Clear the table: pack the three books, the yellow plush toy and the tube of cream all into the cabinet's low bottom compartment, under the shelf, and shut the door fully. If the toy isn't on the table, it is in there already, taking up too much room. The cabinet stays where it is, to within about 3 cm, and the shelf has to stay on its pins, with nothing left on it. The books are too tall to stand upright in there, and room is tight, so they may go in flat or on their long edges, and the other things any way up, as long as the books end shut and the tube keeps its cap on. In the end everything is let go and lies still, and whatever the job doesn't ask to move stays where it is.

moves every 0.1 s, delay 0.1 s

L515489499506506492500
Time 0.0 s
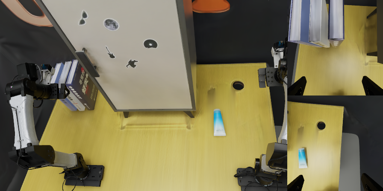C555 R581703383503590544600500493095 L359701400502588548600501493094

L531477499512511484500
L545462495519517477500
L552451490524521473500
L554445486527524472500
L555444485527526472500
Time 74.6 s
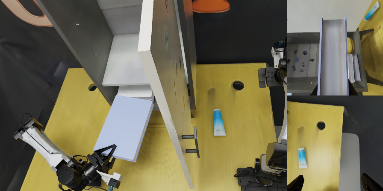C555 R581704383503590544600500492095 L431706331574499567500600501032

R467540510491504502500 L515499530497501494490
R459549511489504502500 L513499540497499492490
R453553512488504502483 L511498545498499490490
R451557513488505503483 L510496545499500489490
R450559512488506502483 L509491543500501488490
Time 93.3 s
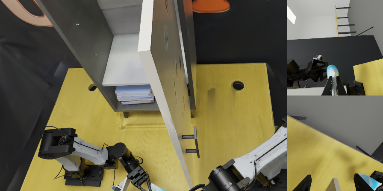C555 R511727282476596487409474469070 L456732296565503424501600504008

R513487527476534513500 L505492565502452503492
R505487529475533511500 L503492568501451503492
R501487530474532510500 L500493569500450503493
R494485531474531510460 L497492572500450502493
R490484530475530510460 L493492572499450502493
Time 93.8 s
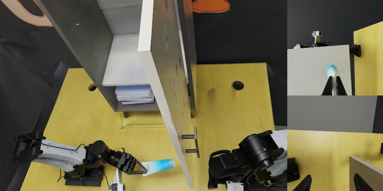C555 R519724298457587478410461522053 L454725316595501470501600506008

R485480531475529512460 L489492572499450502493
R481479532476529514469 L484491570499451502493
R479476535478530518478 L480490569499451502493
R479473536480530521500 L476488569498451502493
R479470538482531524500 L473483566498451501493
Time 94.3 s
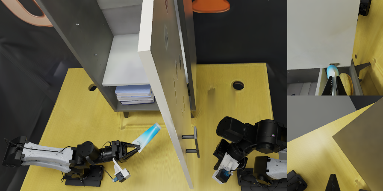C555 R517720314436575481438465570000 L448721338597501524498600506008

R479469540483532525500 L471475564498452499493
R480468541485533527500 L470469559498454497493
R481466543487534528500 L468469555498456496493
R483463543488534530500 L469471548497461496493
R485460544488534531500 L471475542497464497493
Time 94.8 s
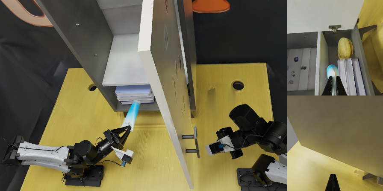C555 R513715327416554502484473595000 L439713357573501568496600503008

R488459541489532532500 L478477532498472497493
R491458539490531532500 L483479526498478497493
R493460535491528531500 L488484518499485497493
R495460532492526530500 L491487511499490498493
R496466524494519525500 L494490507500494498493
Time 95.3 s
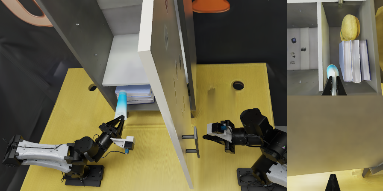C555 R511710337408532524523493597000 L435709365557501582497600501008

R497472517497514520500 L496491506500495498493
R498475513500510515500 L497490505500496498493
R498476510503507512500 L497490505500496498493
R499476510504505510500 L497490504500497498493
R499477510505505509500 L498494503
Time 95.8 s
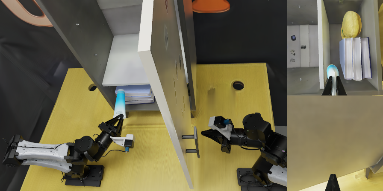C555 R510708339408525530532503595000 L434707366554500584499600500008

R500479508506504508500 L499499501
R499479508506503507500
R500481507505503507500
R499484505505502505500
R500488504504502504500
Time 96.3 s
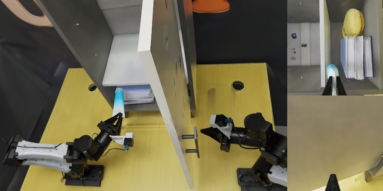C555 R509704340407519532533502594000 L434706366553500585499600500008

R500493502502501502500
R500496501
hold
hold
hold
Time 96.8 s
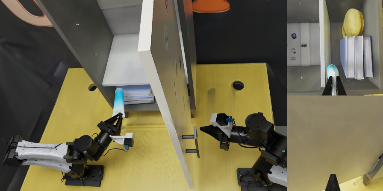C555 R509703341407517534534501594000 L434706366553500585499600500008

L509497511500504498493
L517495523500507497493
L521494536501507496493
L524491537501508495493
L524489537502509494493
L524486537502509494493
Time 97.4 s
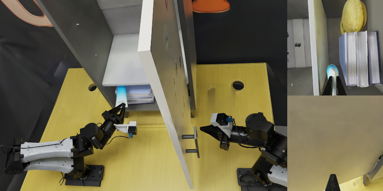C555 R509702341407516534534501594000 L437709385551503586496600499008

L522486537503508493493
L521486536503507494493
L518487531503506494493
L516488528503505494493
L513490523503504494493
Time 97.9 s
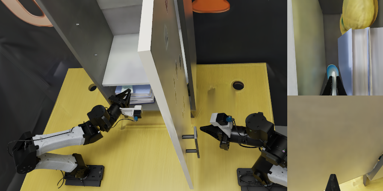C555 R509702341407517534534501594000 L441710399551505586496600497008

L510493521503503495493
L506493513503502496493
L504491506503502496493
L503490501503502496514
L503490500502501497514
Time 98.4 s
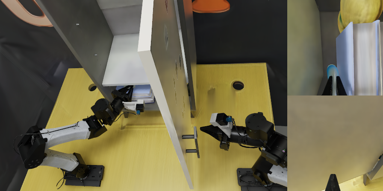C555 R509703341407517534534501594000 L442713405551506586495600496009

L491492492502500498512
L480497483501499499500
L472499473
L470505467
L479506467499501501500
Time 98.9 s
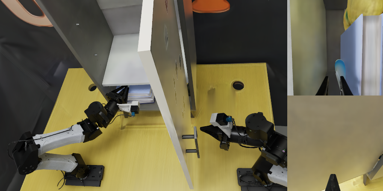C555 R509703341407517534534501594000 L435707399551500586500600500020

L485508468499502501500
L492513479498501503500
L496518489497500504500
L498520497497499505500
L499520499497500505500
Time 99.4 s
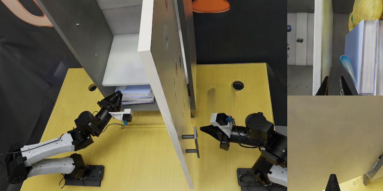C555 R509703341407517534534501594000 L432704391552496585503600502020

L500519498497500505500
L500518498497500505500
L500515498498500504500
L501510499
L501504499
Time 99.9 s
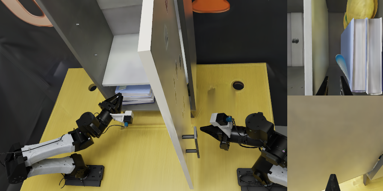C555 R509703341407517534534501594000 L431709391552501585499600500020

hold
hold
hold
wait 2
R491496505502503502500 L491503492496497501500
R482491510503505504500 L482507484491494503500
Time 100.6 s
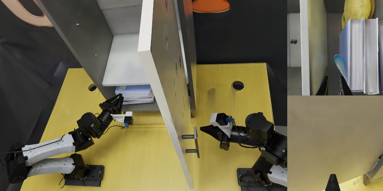C555 R509703341408517534535501594000 L431710390552502585498600499020

R478493508502504503500 L471507479486492501500
R479495506501503503500 L463506480483491500500
R486495506501503503500 L458505484480489498500
R489493504502502504500 L456505485479489497500
R490493505502504504500 L454508487476488496500
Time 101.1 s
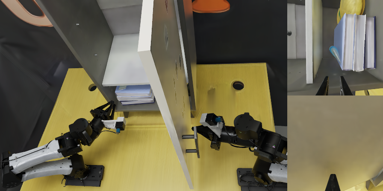C555 R502703342408518535536501593000 L420708381547514587503598482020

R490493504501505504500 L453511488474487496500
R488492504501507504500 L450511487472485495540
R486491505501510505500 L448512486470483494540
R481490505501511505500 L444512485469480492540
R478489505501512506500 L440511484468477491535
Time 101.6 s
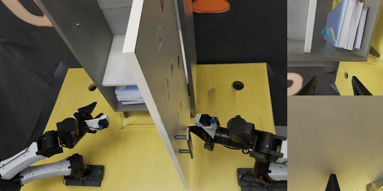C555 R496703342411518541542500591000 L404706376536536586519588456068

R474487507500514506500 L442510482469475490526
R472486508500515507500 L445510479470475490509
R468486510500516507500 L452510479474476491500
R465486512501516508500 L456510480476477492500
R464486514501516508500 L466505484483481493500
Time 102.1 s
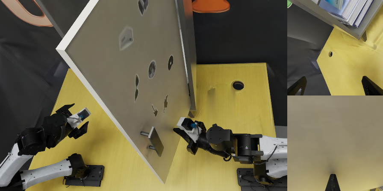C555 R482704344418520553554499584000 L385705371517557580547567443094

R464487516501516507500 L474499489489484494500
R466488519500515506500 L485499492493491496500
R468486521501515507500 L491500495495494498500
R469487523501515507500 L494502496496497499500
R470490525501515506500 L497501497497498500500
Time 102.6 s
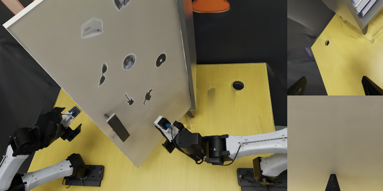C555 R466706350429520567568497573000 L379705369510563577557560444094

R472492528500514505500 L497500497
R474493530500514504500 L498499497
R477494535500515503500 L498499498
R479496536500515503500 L498500499
R482498538500514502500
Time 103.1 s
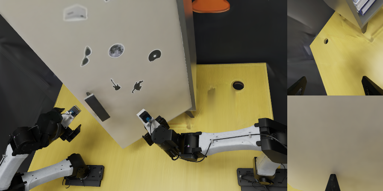C555 R453705362440519578579498561000 L378705369509564576559558444094

R485500539500514501500
R488501538500513500500
R489502537500513500500
R493504533500511499500
R495504530500510499500
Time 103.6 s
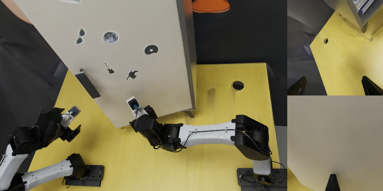C555 R445703376453517586588499548000 L378705369509564576559559444094

R498505525499509499500
R498505523499508499500
R498505519499506499500
R499506517499505499500
R500506515499504498500
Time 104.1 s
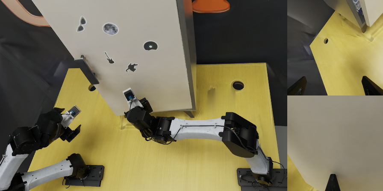C555 R443703385460517590591500541000 L378705369509564576558559444094

R500506514500504499500
R500506513500503499500
R501507512
R501505512
R501504512500502499500
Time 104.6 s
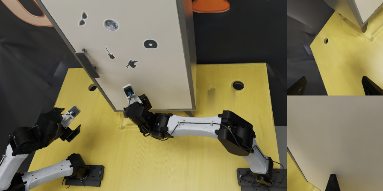C555 R444704390463517591592500538000 L378705369509564576558559444094

R500503509
R501504509
R503505509
R504505509500503499500
R504505509500503499500
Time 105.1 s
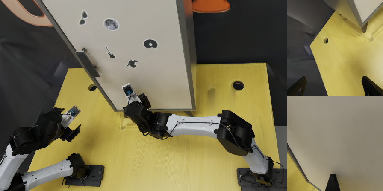C555 R442703390462517591592500539000 L378705369509564576558559444094

R504505509500503499500
R504505508500503499500
R505505508500503498500
R505504507500503499500
R506504508500503499500
R506504507500503499500
R506504507500503499500
R505504507500503499500
R505504507500503499500
R505504507500503499500
R505504507500503499500
R505504507500503499500
R505504507500503499500
R514502493500505498500
R523500480500507498500
R532496465500507498525
R537488451500505499525
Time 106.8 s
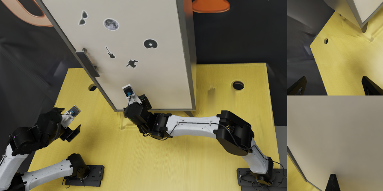C555 R446707389467519592594496534007 L378705369509564576558559444094

R535475442501501502540
R530469439501498504523
R520472441500495504525
R512479447500493504514
R506489462499493502507
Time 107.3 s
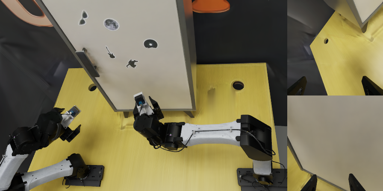C555 R458698374470517594595498531060 L378705369509564576558559444094

R502496472499494501500
R500498479499495501500
R499497480499494501500
R498497480499494501500
R497496480499494501500
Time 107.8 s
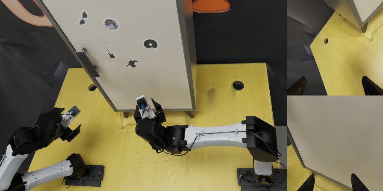C555 R459699371470517594595497531060 L378705369509564576558559444094

R498495483499494501500
R499495489499496502500
R499498496
R498501498
R497503499
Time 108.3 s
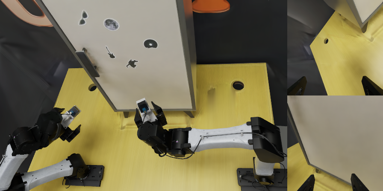C555 R459696367466517592594500535060 L378705369509564576558559444094

R498503499
R498502499
R499502500
hold
hold
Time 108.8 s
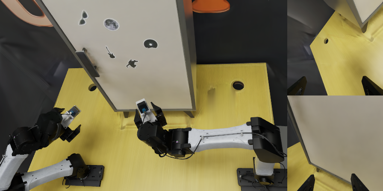C555 R459697367465517592593500536060 L378705369509564576558559444094

hold
hold
hold
hold
hold
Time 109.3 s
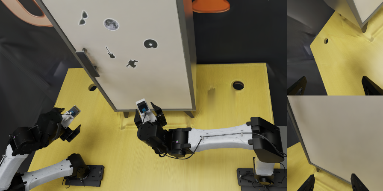C555 R459697367465517592593500536060 L378705369509564576558559444094

hold
hold
hold
hold
hold
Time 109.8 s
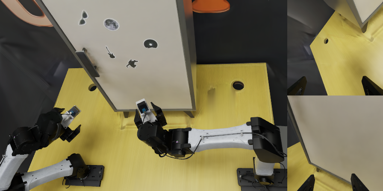C555 R459697367465517592593499536060 L378705369509564576558559444094

done
